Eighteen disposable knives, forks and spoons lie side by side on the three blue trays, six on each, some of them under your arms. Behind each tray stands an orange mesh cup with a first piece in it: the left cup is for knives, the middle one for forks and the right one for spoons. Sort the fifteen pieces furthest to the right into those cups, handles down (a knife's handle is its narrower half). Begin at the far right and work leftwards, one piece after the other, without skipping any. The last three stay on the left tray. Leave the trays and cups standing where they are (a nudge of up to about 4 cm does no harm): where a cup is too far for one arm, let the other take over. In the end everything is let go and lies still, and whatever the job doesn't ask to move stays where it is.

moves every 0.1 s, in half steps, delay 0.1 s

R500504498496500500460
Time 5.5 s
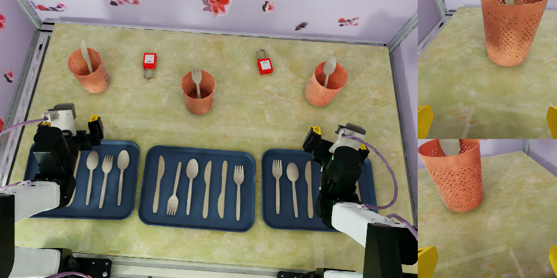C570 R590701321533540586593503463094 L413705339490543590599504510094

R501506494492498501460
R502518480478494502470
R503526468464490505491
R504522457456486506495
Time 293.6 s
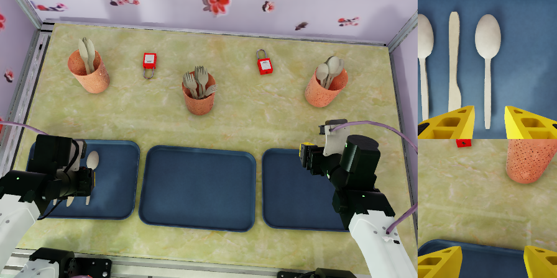C570 R574691313495566575600500507052 L423707295500596529600500501025

L500516476492502499500
L501510486496502498500
L501504492
hold
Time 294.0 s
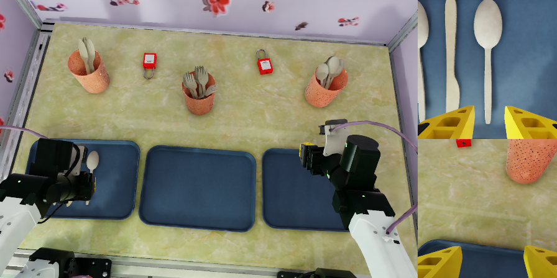C570 R574691313495566575600500507052 L423709292500596526600500500025

hold
hold
hold
L496520498
L496538498
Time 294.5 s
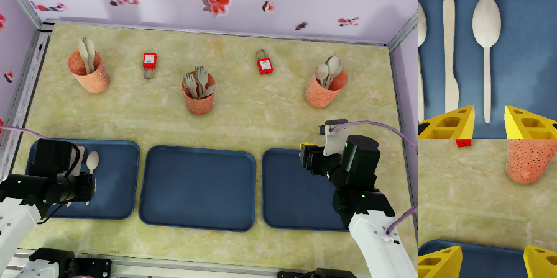C570 R574691313495566575600500507052 L423709291501597526600499500025

L496556500
L499560516506498499500
L501548528510498497500
L503534534512498497500
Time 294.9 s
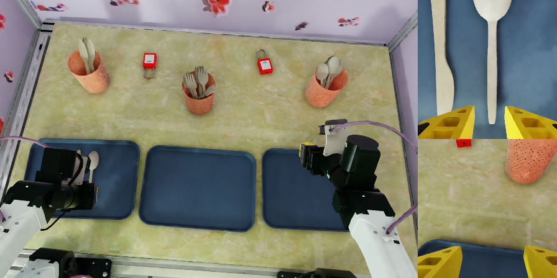C570 R574691313495566575600500507052 L422718286500598520600500500025

L503518538514498499500
L505512534512500499500
L504512526510500499500
L504512520508500499500
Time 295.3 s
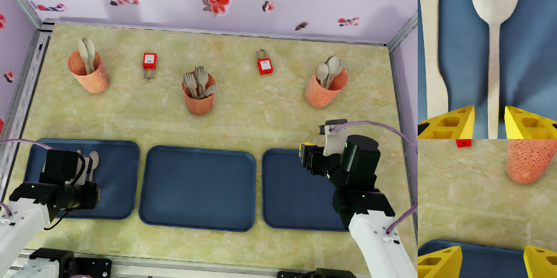C570 R574691313495566575600500507052 L422722288500598522600499501025

L504510518508500499500
L503510516506500499500
L503510514506500499500
L503510514
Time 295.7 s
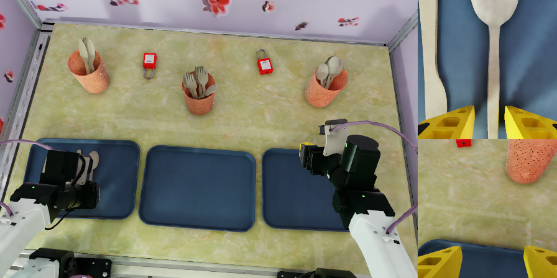C570 R574691313495566575600500507052 L422722288501597523600499501025

L503510514
L501510514
L503510512
L503510512
L503510512
L503510512
L503510512506500499476
L503510512506500499476
L501510508502500500491
